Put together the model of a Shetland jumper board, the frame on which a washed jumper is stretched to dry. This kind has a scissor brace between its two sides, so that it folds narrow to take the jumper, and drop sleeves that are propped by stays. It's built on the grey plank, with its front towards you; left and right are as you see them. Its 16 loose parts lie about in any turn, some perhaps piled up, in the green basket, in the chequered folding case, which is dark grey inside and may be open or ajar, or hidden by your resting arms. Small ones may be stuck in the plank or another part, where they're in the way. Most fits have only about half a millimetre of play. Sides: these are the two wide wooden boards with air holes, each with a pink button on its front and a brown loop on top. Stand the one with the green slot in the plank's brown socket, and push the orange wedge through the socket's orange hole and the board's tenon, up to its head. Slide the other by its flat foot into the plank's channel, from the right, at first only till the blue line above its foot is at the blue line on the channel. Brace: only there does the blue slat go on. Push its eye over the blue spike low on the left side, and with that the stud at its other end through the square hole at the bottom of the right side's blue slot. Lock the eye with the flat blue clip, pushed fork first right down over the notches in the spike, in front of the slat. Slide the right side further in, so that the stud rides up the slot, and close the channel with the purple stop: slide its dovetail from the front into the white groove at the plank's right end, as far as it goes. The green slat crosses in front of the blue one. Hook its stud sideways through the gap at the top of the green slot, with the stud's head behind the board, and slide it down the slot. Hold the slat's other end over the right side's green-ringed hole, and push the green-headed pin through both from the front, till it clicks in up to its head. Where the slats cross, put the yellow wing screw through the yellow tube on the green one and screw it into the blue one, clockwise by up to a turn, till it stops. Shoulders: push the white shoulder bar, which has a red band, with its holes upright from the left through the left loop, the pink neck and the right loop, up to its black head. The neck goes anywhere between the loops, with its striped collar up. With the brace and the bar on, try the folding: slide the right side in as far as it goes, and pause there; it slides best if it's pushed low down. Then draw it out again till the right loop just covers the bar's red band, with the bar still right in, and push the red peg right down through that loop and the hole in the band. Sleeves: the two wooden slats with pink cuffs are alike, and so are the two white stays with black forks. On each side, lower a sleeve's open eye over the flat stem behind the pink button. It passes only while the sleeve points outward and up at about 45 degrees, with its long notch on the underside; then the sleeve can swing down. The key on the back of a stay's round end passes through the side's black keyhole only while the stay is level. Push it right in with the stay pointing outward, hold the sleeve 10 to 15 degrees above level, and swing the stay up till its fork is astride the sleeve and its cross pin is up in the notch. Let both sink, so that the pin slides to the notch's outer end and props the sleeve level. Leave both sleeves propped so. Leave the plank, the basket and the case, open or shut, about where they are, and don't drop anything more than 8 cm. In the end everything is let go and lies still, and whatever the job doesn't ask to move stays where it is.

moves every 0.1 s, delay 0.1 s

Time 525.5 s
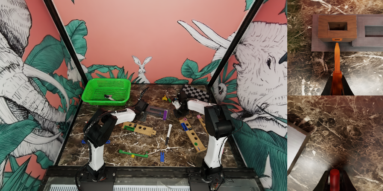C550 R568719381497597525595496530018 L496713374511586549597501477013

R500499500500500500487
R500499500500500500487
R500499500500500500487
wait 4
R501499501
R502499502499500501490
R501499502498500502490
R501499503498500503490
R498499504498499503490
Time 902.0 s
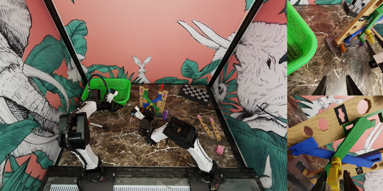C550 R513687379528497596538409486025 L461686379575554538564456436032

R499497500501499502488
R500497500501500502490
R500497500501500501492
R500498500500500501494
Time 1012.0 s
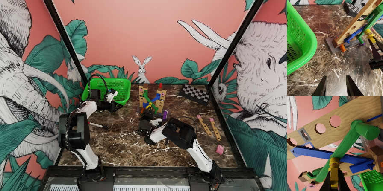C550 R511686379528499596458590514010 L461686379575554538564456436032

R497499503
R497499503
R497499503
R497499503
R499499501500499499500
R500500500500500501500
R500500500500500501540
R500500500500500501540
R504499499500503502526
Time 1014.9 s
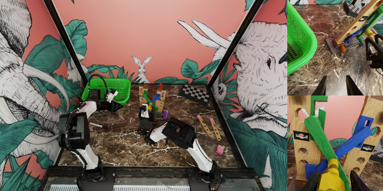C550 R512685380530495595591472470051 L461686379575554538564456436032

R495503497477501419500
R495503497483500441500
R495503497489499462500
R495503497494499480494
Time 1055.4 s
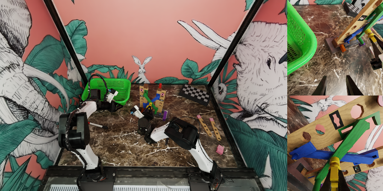C550 R512685379527498596547413485010 L461686379575554538564456436032

R503499505518500567500
R503499505520500571500
R503499505520500573500
R503499505521500574500
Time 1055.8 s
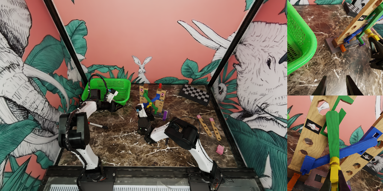C550 R511685380528499596590467473010 L461686379575554538564456436032

R503500505521499575500
R502500505515500555500
R502500505510500534500
R502500505505500517500
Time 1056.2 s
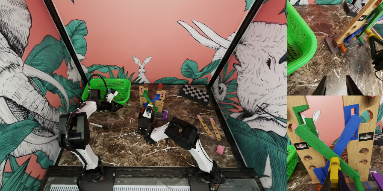C550 R511685380529500596593522472010 L461686379575554538564456436032

R503500505503500509500
R503499505502500505500
R503500505
R502500504
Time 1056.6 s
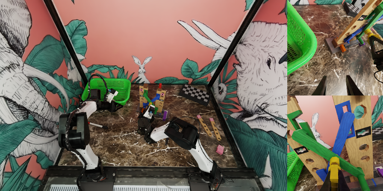C550 R511685380529500596590533473010 L461686379575554538564456436032

R502500504
R502500503
R502500503
R502500503
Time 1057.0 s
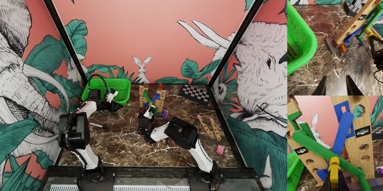C550 R511685380529500596590534473010 L461686379575554538564456436032

R501500503
R501500503
R501500503
R501500502
R501500502
R501500502
R501500502
R502499502
R502498502
R502498502
R502498502
R502498502504500515500
R502498502508499530500
R502498502512499543500
R502498503513499550500
R502498502514499554500
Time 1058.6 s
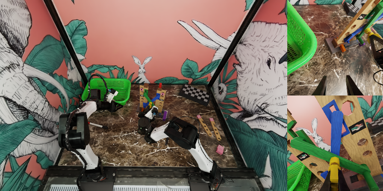C550 R511685381529500596578558477010 L461686379575554538564456436032

R501499501515499556500
R501499499510500540500
R501499499506500525500
R500499499503500512500
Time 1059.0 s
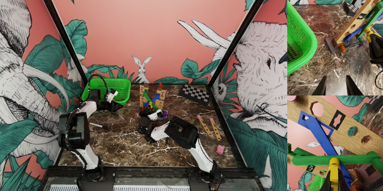C550 R512685381528500596543589487010 L461686379575554538564456436032

R500498499501500506500
hold
R500498499
hold
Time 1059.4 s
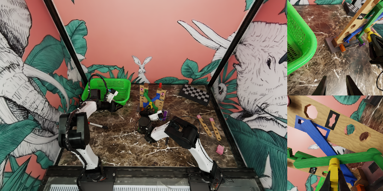C550 R512685381528501596535593489010 L461686379575554538564456436032

hold
hold
R501498499
R501498499
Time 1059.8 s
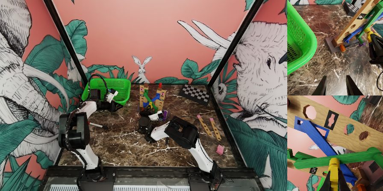C550 R512685381528501596534593490010 L461686379575554538564456436032

R500498499
hold
R501499499503500512500
R501498500507500527500
R501498500510500539500
R501499500512500546500
R501499500513499549500
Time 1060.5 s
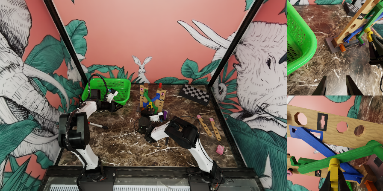C550 R512685382528501596509600496010 L461686379575554538564456436032

R501498500514499550500
R501498500510499536500
R501498500506500522500
R501499500503500511500
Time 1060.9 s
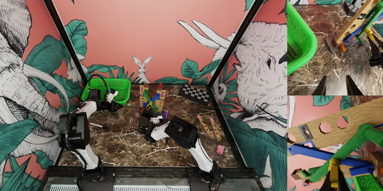C550 R512685382527501596468594508010 L461686379575554538564456436032

R501498500501500505500
hold
hold
hold
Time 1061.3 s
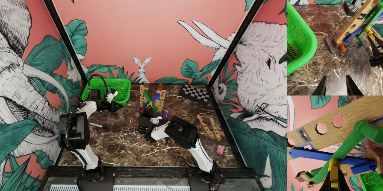C550 R511685382527501596460591510010 L461686379575554538564456436032

hold
hold
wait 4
R500499500499500499500
R500500500500500500500
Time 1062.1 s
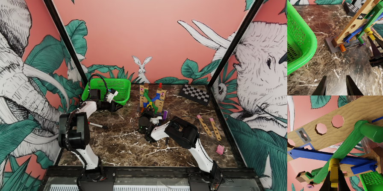C550 R511685382527501596459591510010 L461686379575554538564456436032

R500500500500500500540
R500500500500500499540
R499500498500501499526
R495500492
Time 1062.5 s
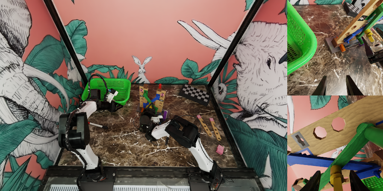C550 R514685385528501596459590511050 L461686379575554538564456436032

R493500490
R493501490
R494501491
R499501495
